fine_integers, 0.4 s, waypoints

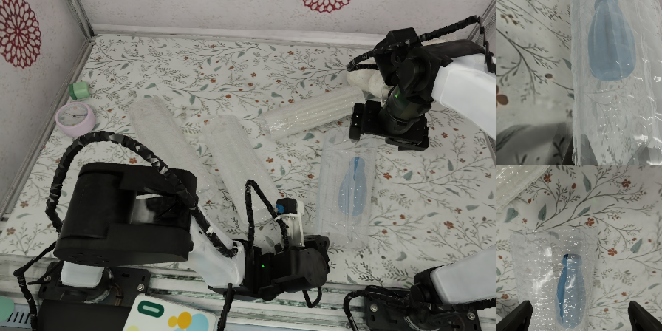R 295 -225 142, 20 -3 -98, -15 -99 0, 88. L 118 -132 24, 59 -63 -50, -10 -68 73, 3. Camera -121 3 692, 52 4 -85, 8 -100 0
29464,-22474,14250,30994,-2326,3125,8798,11775,-13166,2359,21914,1989,7728,339

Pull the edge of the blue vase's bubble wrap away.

29452,-22472,14263,30995,-2344,3127,8818,11656,-13541,3286,21495,2168,7580,0
